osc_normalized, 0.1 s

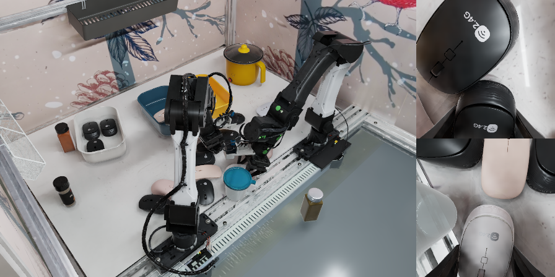R 71 2 22, 23 44 -87, 88 -48 -1, 62. L 231 -5 15, -6 -23 -97, -97 24 0, 63. Camera -421 578 859, 55 -48 -68, -66 -75 -1

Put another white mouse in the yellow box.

[0.000, 0.000, 0.000, 0.000, 0.000, 0.000, 0.07, 0.003, 0.040, 0.076, 0.022, 0.017, 0.008, 0.06]
